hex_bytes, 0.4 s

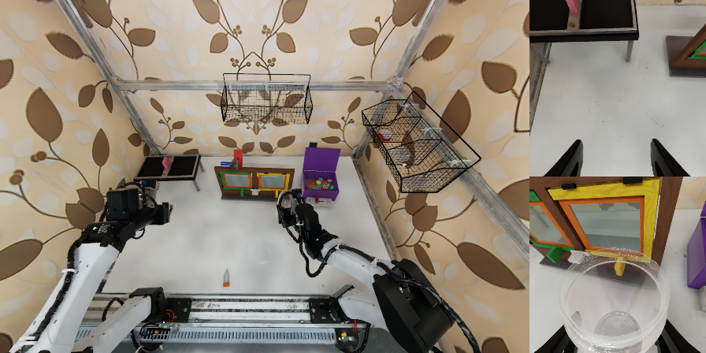R 85 677 395, -33 43 84, 94 16 29, 64. L -370 602 344, 1 72 70, 100 0 -1, 59. Camera 801, 0 78 63, 100 0 0

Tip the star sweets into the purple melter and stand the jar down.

6A26227B066D91D70966A800800800800800800636
